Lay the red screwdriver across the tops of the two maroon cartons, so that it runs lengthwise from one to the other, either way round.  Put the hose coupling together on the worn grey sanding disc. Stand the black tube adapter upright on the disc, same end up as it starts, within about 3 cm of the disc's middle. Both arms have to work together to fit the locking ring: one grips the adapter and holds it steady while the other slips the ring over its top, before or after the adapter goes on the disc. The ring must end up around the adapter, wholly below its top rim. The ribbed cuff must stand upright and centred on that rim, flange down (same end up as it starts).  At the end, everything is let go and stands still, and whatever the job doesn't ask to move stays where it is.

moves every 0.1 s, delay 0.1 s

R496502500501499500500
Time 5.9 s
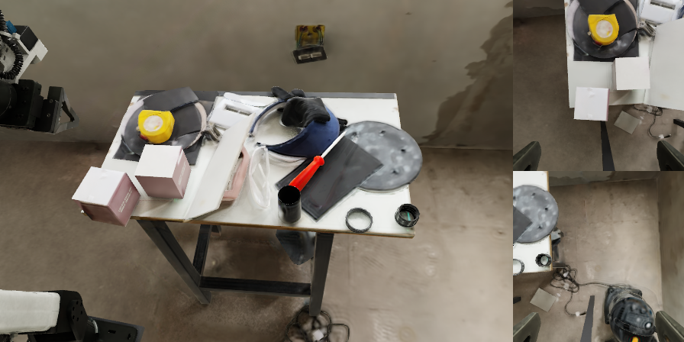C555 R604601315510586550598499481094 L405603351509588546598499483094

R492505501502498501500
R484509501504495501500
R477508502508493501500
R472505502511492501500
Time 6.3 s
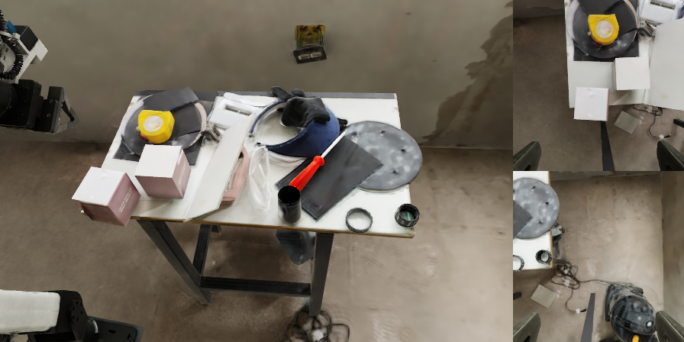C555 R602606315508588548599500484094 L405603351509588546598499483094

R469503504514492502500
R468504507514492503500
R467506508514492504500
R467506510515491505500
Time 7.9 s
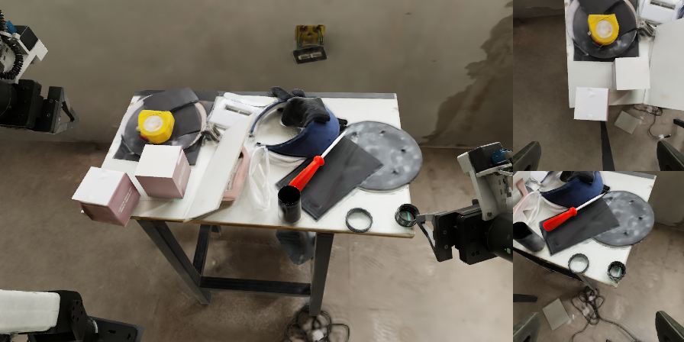C555 R560631316474566570596508528094 L405603351509588546598499483094

R474497511516495505500
R474496510516496506500
R475494511516496506500
R476494511516496506500
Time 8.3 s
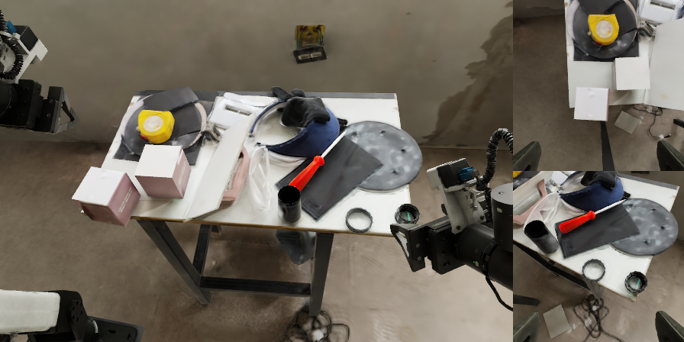C555 R551636317466560572592508537094 L405603351509588546598499483094

R477493511515496506500
R478493510514496506500
R477495510513496506500
R478496509513496506500
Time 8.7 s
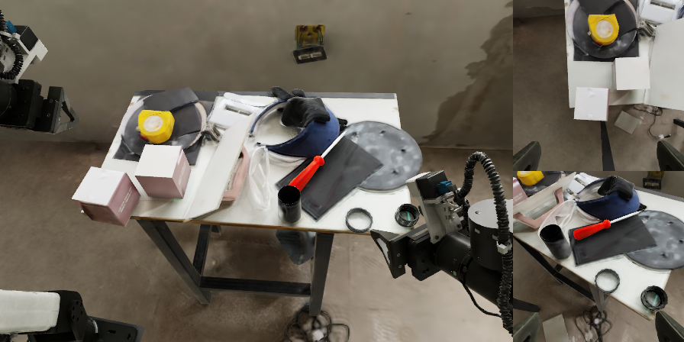C555 R544639317459553574589507545094 L405603351509588546598499483094

R478497509512496506500
R479495509512497506500
R480494510512497506500
R481494509512497506500
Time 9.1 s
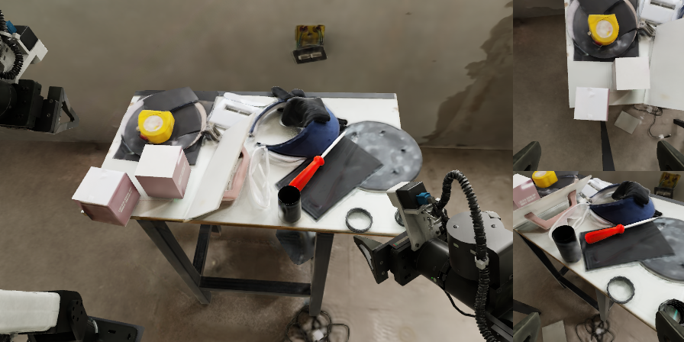C555 R538644318453548574586506551094 L405603351509588546598499483094

R482494509511497506500
R481493509511497505500
R481493509511497505500
R482494508511497505500
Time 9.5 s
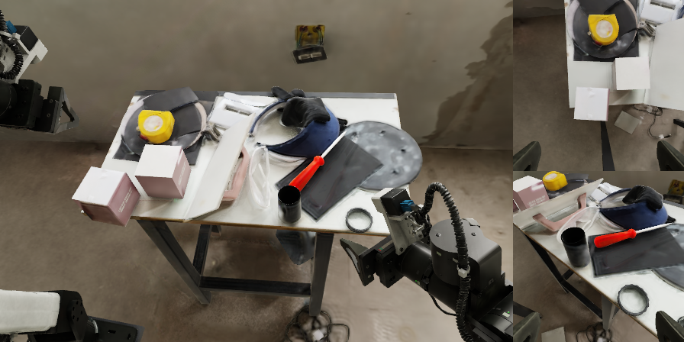C555 R532647319449544574583505555094 L405603351509588546598499483094

R484494508511498505500
R484494509511498505500
R484493509511498505500
R484494510511498505500
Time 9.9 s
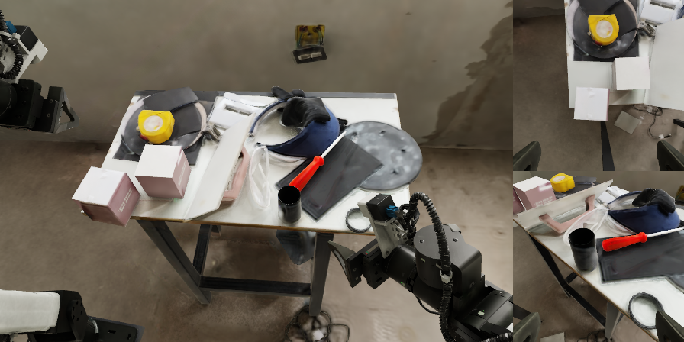C555 R527651320446540574581504558094 L405603351509588546598499483094

R484494509510497505500
R484494510510497505500
R484494509510497505500
R482496509510497504495
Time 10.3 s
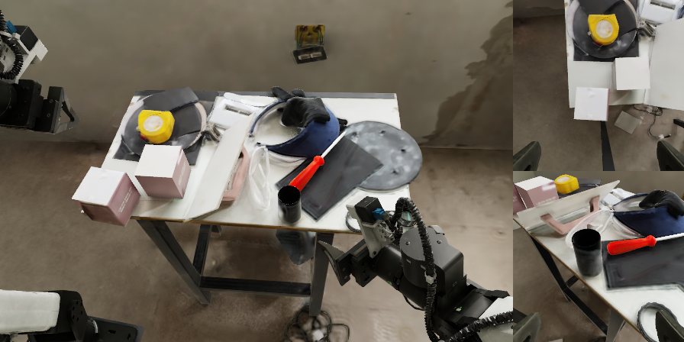C555 R523654322443537573580503560094 L405603351509588546598499483094

R481496509510497504495
R482496511510497505495
R482494514510498505500
R481493517510498506500
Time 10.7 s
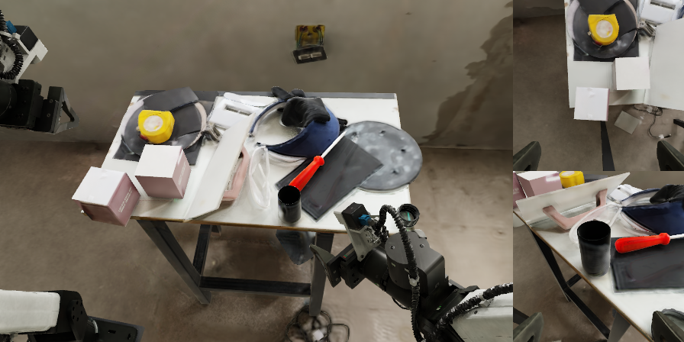C555 R520661324442537572578502562089 L405603351509588546598499483094

R479489519511498506500
R481484517510498507500
R483483515510498506500
R485485513509499506500
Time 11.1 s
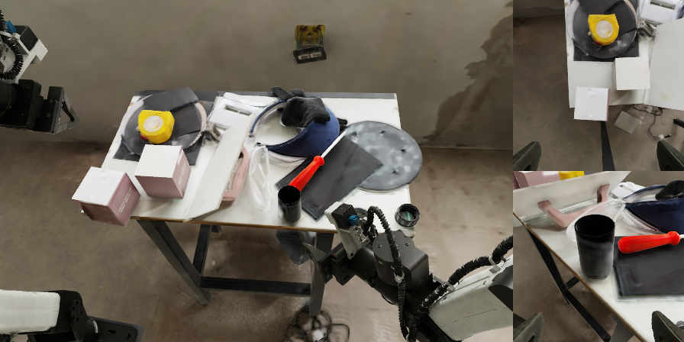C555 R516665327441535572578501563088 L405603351509588546598499483094

R485489512508499505500
R486491510506499504500
R488488510506499504500
R489488510506499504494
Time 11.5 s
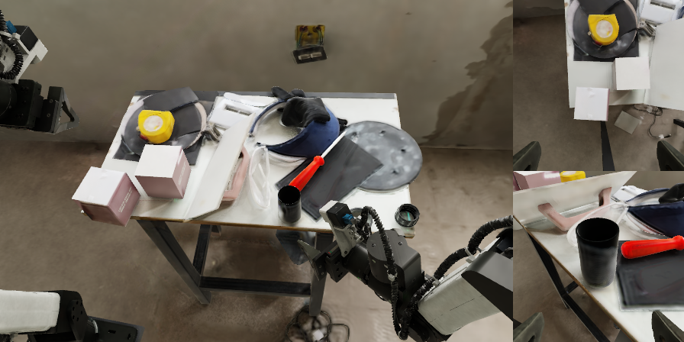C555 R514666329440533573577501563088 L405603351509588546598499483094

R490491510506499504494
R490494510505499503500
R491491509505499503500
R492487508506499504500
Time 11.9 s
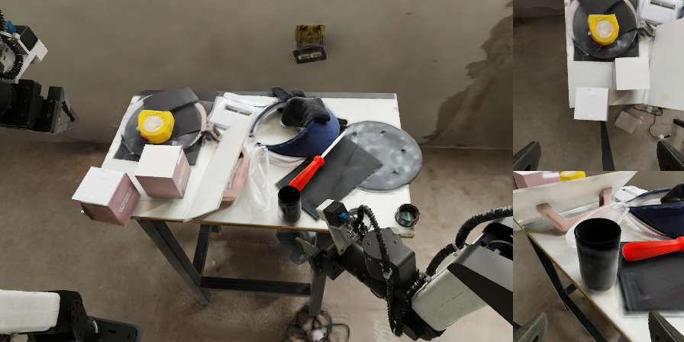C555 R513668330440533573577501563083 L405603351509588546598499483094

R493486506506499504500
R494488505505500503500
R494489505505500503500
R494489505505499503500
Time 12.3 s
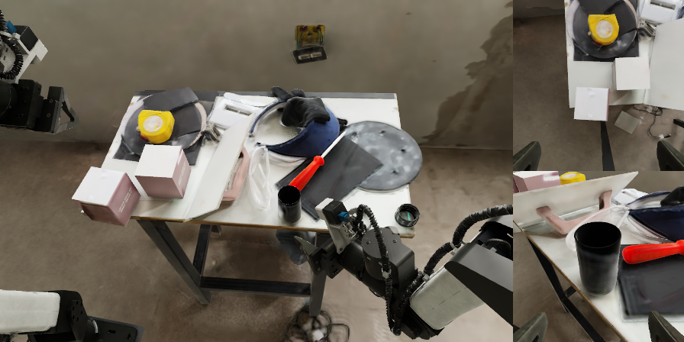C555 R512667331439531573577501564083 L405603351509588546598499483094

R495490504504499502500
R496493503503499501500
R498496501
R498498500
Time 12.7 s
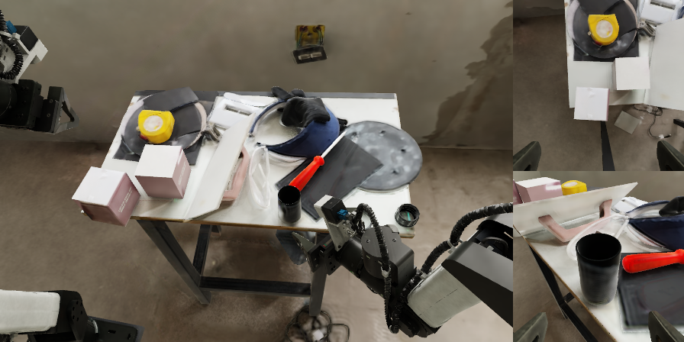C555 R511665332439528574577500564083 L405603351509588546598499483094

hold
hold
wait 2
R497504505
R494506509
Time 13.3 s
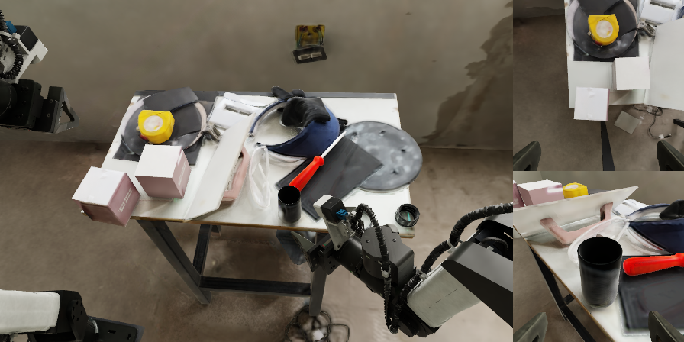C555 R511664332438527574577500564083 L405603351509588546598499483094

R488512517499501500495
R487514520499501500495
R488514518
R491511514499500500494
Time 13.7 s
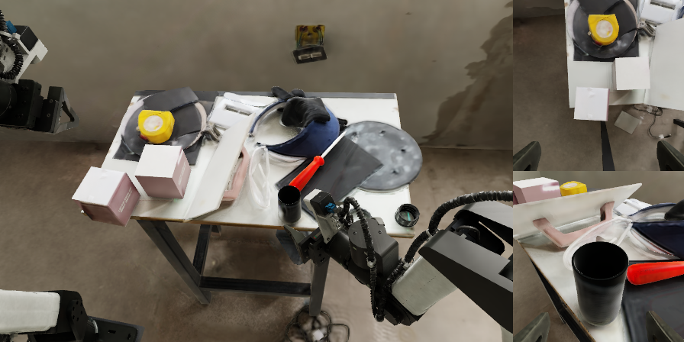C555 R506667338438527574577500564078 L405603351509588546598499483094

R493509512499500500494
R494509511
R495510509
R497510507
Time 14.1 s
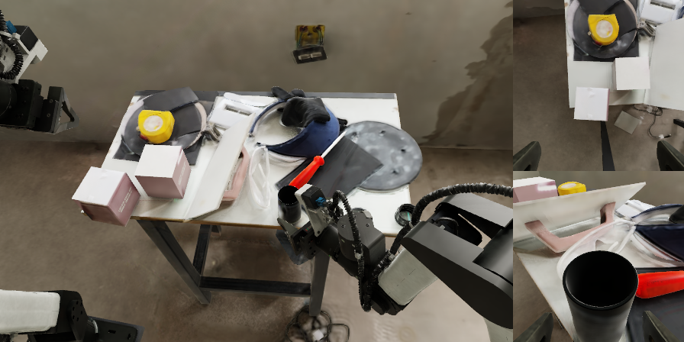C555 R503669342438526574577500564073 L405603351509588546598499483094

R499509505
R499508505
R499510505
R498511506
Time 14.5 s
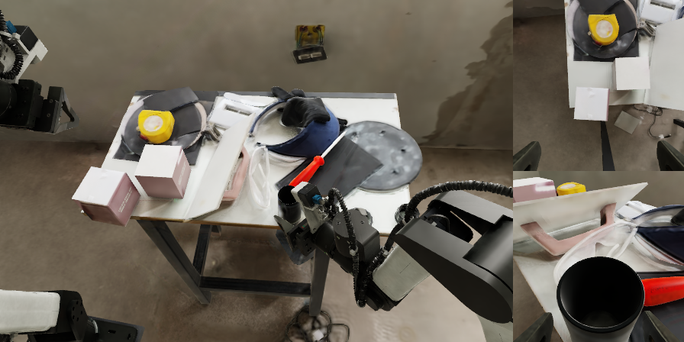C555 R501669344438525574577500564073 L405603351509588546598499483094

R499512505
R501511502497501498500
R503510500497501498500
R504510500497501498500
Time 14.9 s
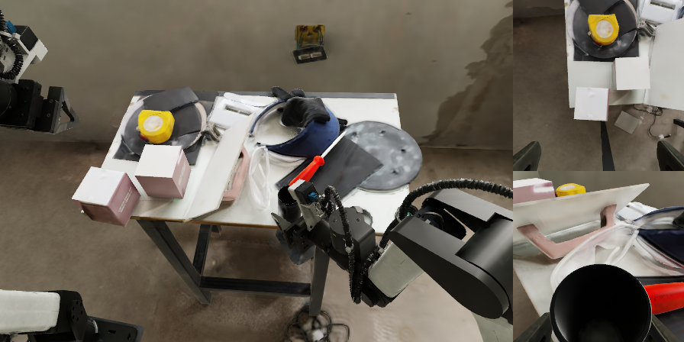C555 R500670345438524575577500564073 L405603351509588546598499483094

R503510499497500498500
R503510499497500498500
R503509499497500498500
R503508499
R502506499
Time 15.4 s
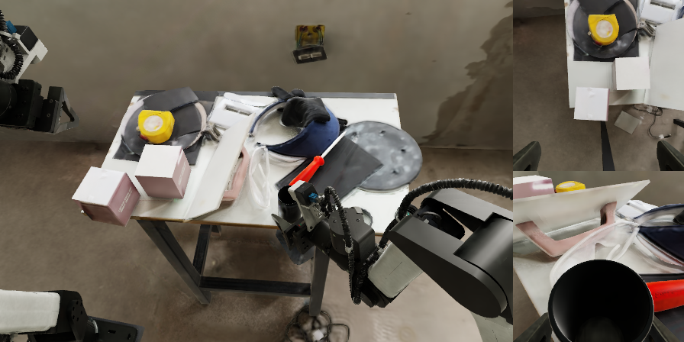C555 R500671345438525574577500564073 L405603351509588546598499483094

R501505499498500499491
R501504499499500500491
R500502499499500500482
R500501499500500500482
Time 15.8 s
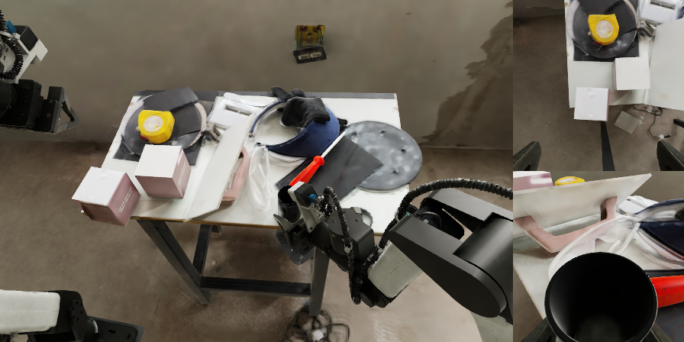C555 R501672345438527574577500564062 L405603351509588546598499483094

R500499500500500500482
R500498500500500501482
R500499500500500501482
R500498500500500500491
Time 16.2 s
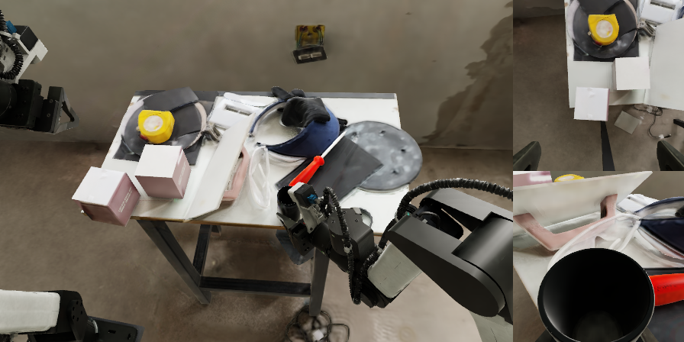C555 R501673345438527574577500564049 L405603351509588546598499483094

R500498500500500500491
R500498500500500501491
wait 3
R501493500 L508502499501502499500
R502486500 L516505497502505498500
R504476501 L529509495503509497500
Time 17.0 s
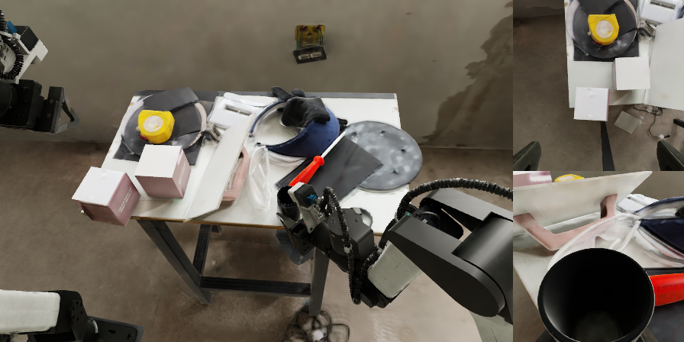C555 R501673345438527574577500564049 L406603351510588546598499482094

R507465501500499500490 L539508492506511496500
R507465501 L532502494507508495500
R512466502502497501490 L532500496508508494500
R517474501501495500490 L535502498508508493500
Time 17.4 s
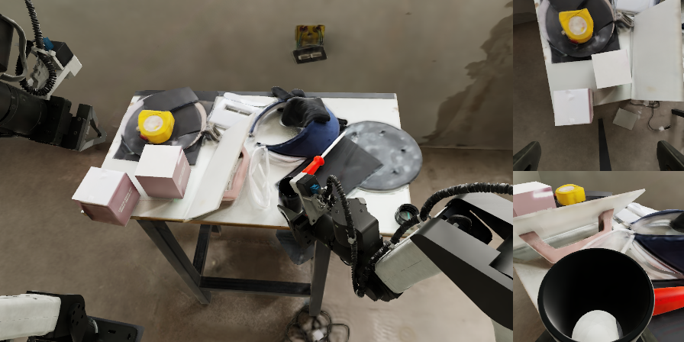C555 R502665346438527574577501564049 L416608348517588545595497470094

R516482499500495499490 L531503498506508494500
R516482500501493499490 L535503496507509493500
R514483498502490499490 L537502497508509492500
R512487497502491499490 L533500496507508493500
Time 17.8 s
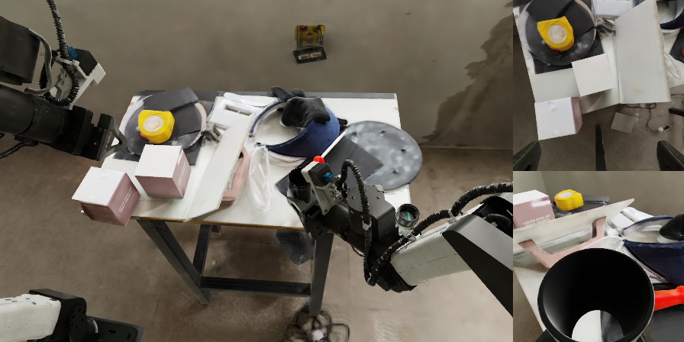C555 R507661347436528571575502566049 L426612347524586546592496460094

R513488497502491499490 L536500496507509493500
R511489496503490499490 L538501498508509492500
R510489496503490499490 L534502497507508493500
R513489498504491499490 L535501497507508492500
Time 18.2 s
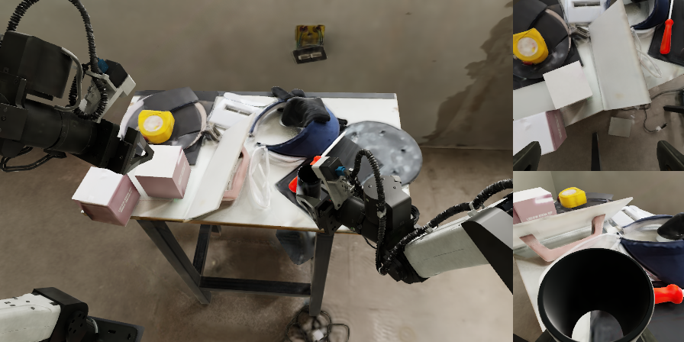C555 R512660348432529567570503571049 L437615345533583545586494449094

R513490497504490500490 L537499499508508491500
R510489496504490500490 L534499498508508492500
R512490497504490500490 L536500497508509492500
R512492496503488500490 L539499498508509491500
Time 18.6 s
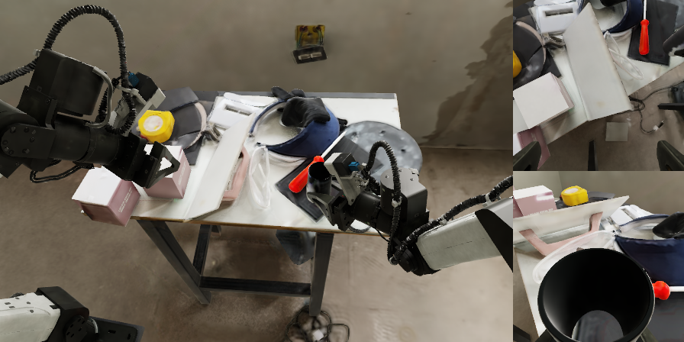C555 R517660350428529563566503575049 L448619343541580544579493439094

R510491497504490500490 L533498498507507492500
R512492498504489500490 L536498499508508492500
R511492498504488500490 L539500500508509492500
R509492499504490499490 L533501500506507493500
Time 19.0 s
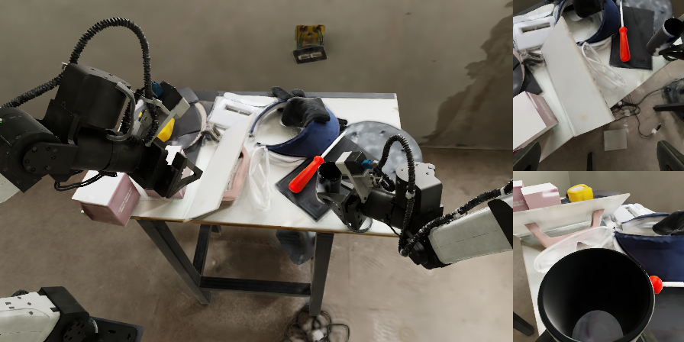C555 R522661349423529557561503579049 L458621340550576542572492431094

R511493501504489499490 L535503500506508493500
R512493502504487500490 L539505500506509493500
R510493502504489500490 L533503499505508494500
R513497502503489500490 L536504499505509493500
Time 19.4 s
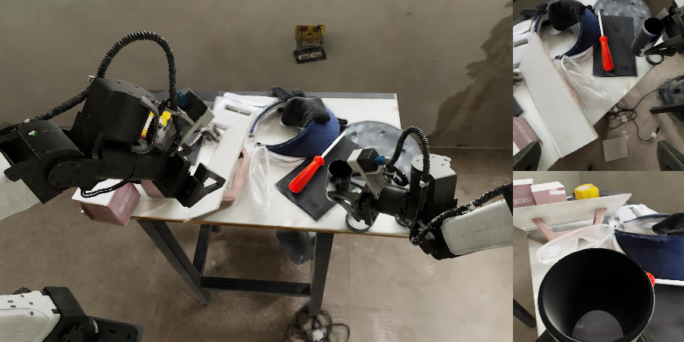C555 R527660351419528552555502584049 L468624338557572540564492423094

R512502499501487499490 L539503499506510492500
R509503498501488499490 L534502498505509493500
R513505499500489499490 L538504496506511493500
R513507497499488500490 L542503495507513492500
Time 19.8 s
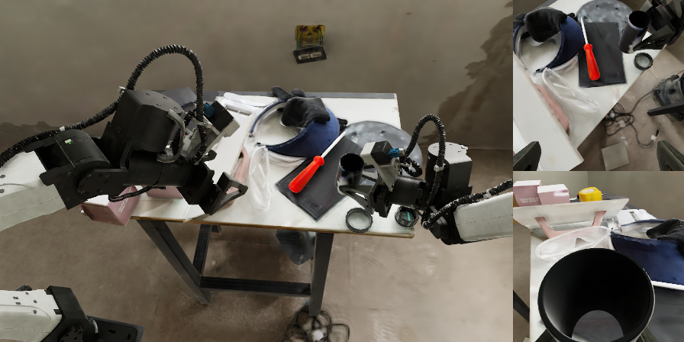C555 R532659352416527547549500587049 L477627338562569538558493419094

R509507497499490500490 L536502495506511493500
R511506498499490500490 L539504494506513493500
R511506496499490500490 L542503494506513492500
R509505497499491500490 L536502494505512493500
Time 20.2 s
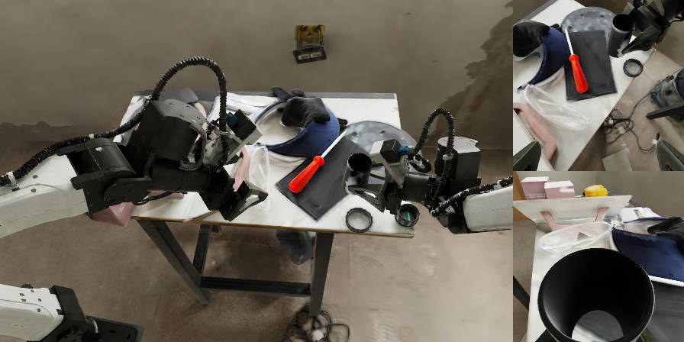C555 R536660353413527541543499590049 L486630337567565535550494414094

R511505497499492501490 L539506493505513493500
R510505496498492501490 L541507494506513493500
R508505496498493501490 L536505494505512493500
R510504497498493501490 L538508494505512494500
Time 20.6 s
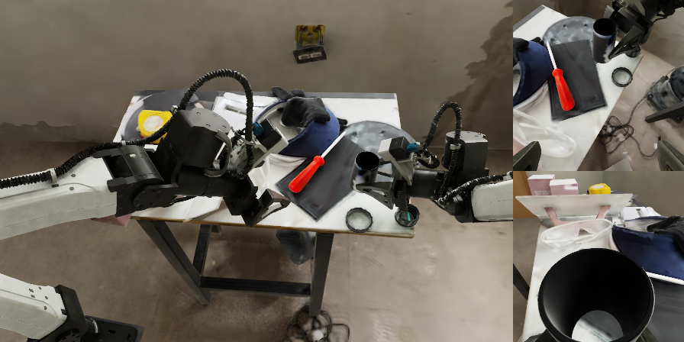C555 R540660354411528537538498592049 L497635335572563530542496409094

R510504497498493501490 L540507496505511492500
R509504497498494501490 L537505496505510493500
R510504496498495502490 L540508496505510493500
R511504495497494502490 L542505498505510491500
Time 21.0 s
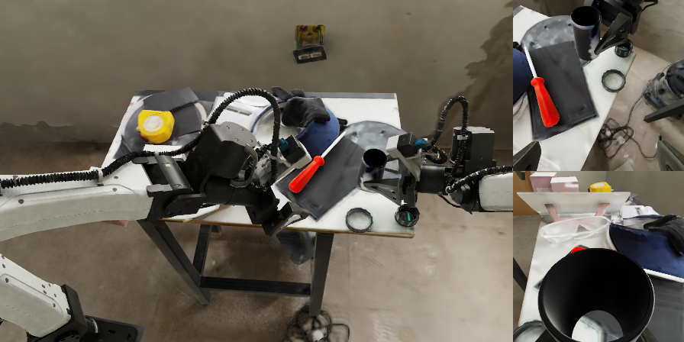C555 R543660355411528535536498593049 L505643334574562525535497406094

R509503496497495502490 L538500499505509491500
R510502497497495502490 L540502501505508491494
R511502495497495503490 L543501502505508490494
R508502495497496503490 L539497502505507490500
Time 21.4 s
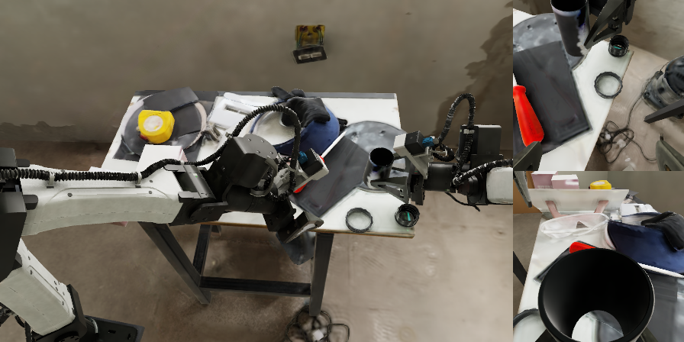C555 R547660356410529533534497594049 L513650334576561522530497405091

R508502495497496503490 L538504502504506492500
R505502494497496503490 L536504502504505492500
R503501495497496503490 L535502503504505492500
R502501494497497503490 L531503502504504493495
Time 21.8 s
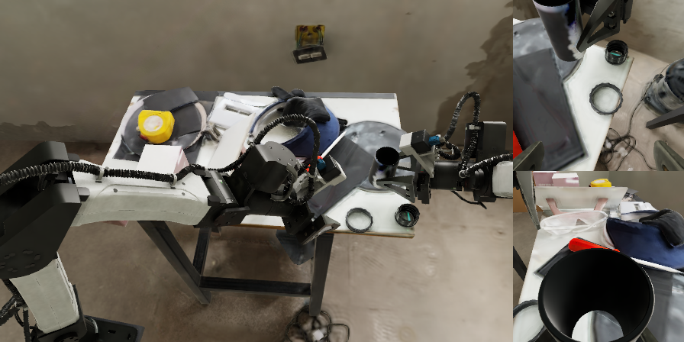C555 R550660356410529533533497594049 L521657335578559521527498404089

R500501494497497504490 L527501503503504493495
R499501495498497504490 L527499503503503493500
R500500495498497504490 L525498503503503494500
R500501495498498504490 L522497501503503494500
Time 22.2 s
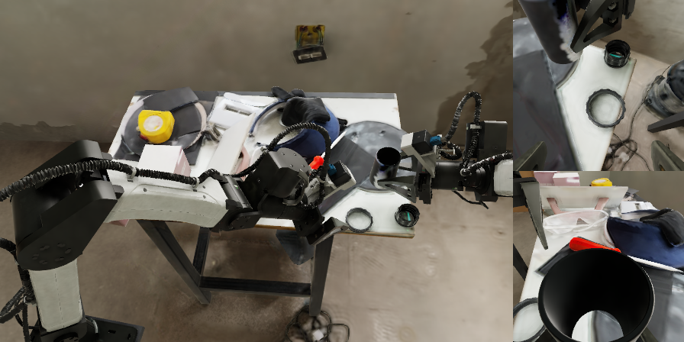C555 R550661356410529532533498595049 L526662336579558520526498404085

R500500496498498503490 L519494501503503495500
R500499498 L517495501503502495500
L517495501503502495500
L517498501502502495500
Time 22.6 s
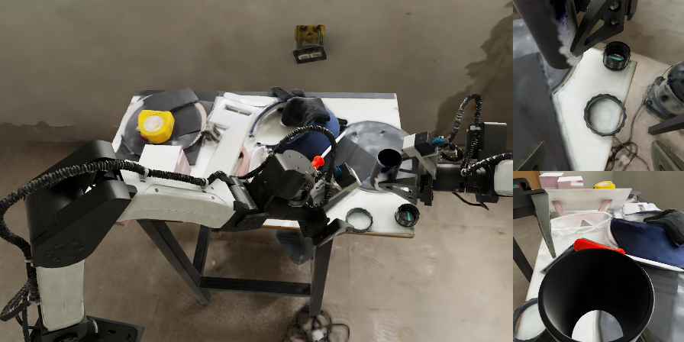C555 R550661355409527530531500595049 L528663337579558520526498403085

L517499502502502496500
L517497502502502496500
L515494502502502495500
L513492501502502495500
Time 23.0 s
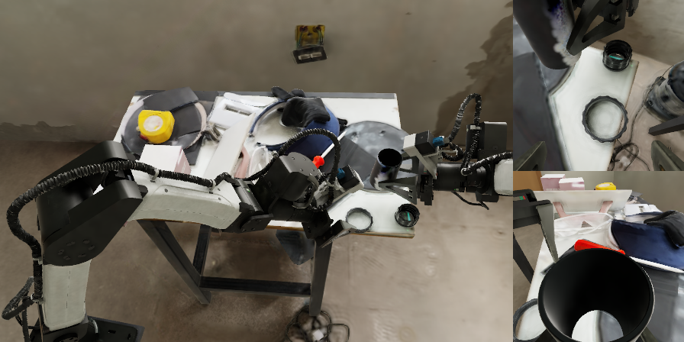C555 R550660355408527529531500595049 L530665337579558520526498403085

L512492500502502496500
L511493500502502496500
L511493500502502496500
L509494499502502496500
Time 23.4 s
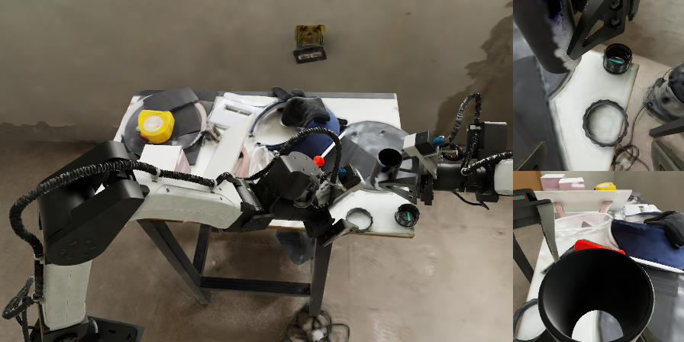C555 R550660355408527529531500595049 L531664337580556520525499403085

L506496499501502498500
L504497498
L502498499
L501500498
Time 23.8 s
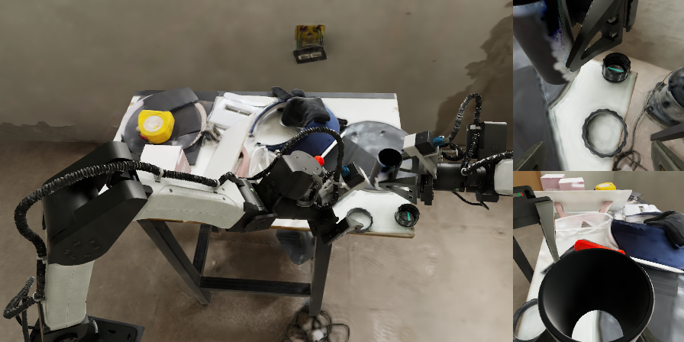C555 R550660355408527529531500595049 L533663338582554520525499403085

L499502498
L499502499
L499502499
L499502499
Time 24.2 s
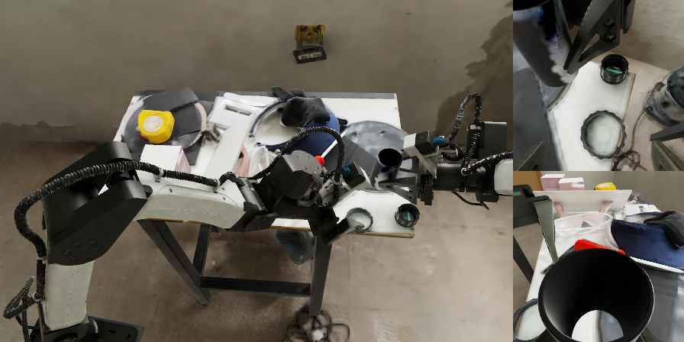C555 R550660355408527529531500595049 L533663337582554520524499403085

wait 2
L499502500
L499502500
L499502500
L502506500
L506510500
L511516500500499500495
L515516501501499499495
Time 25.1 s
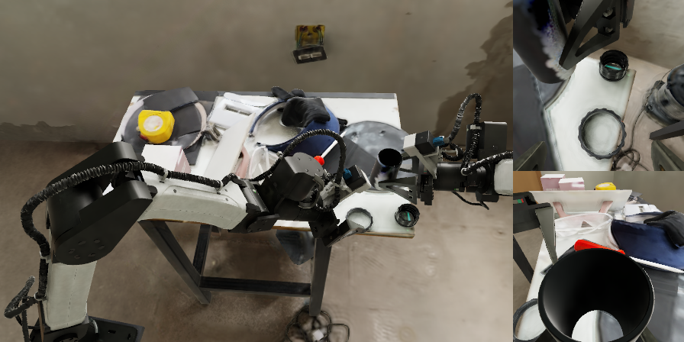C555 R550660355408527529531500595049 L534666337581555519523499403084

L515511503501499498495
L512506505502498497493
L510501507502497496494
L508500507502497496500
